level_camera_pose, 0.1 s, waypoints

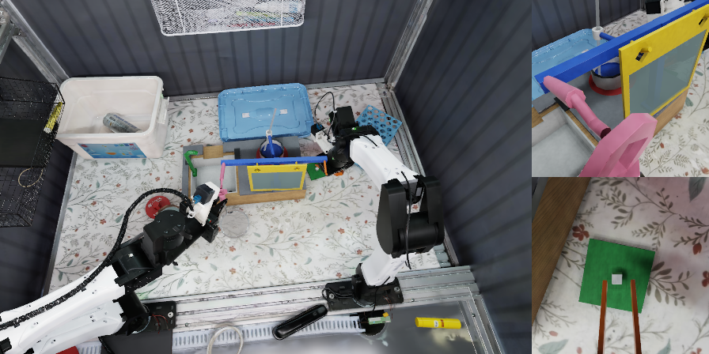R 168 839 474, -13 96 25, 87 -1 49, 30. L -126 708 304, 55 34 76, 79 7 -60, 14. Camera 923, -2 89 46, 100 2 0
R542710368487596525587499549030 L468677326555534576579507440014

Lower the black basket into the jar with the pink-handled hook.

R542710369487596525587499550031 L469677329556534576579507439000
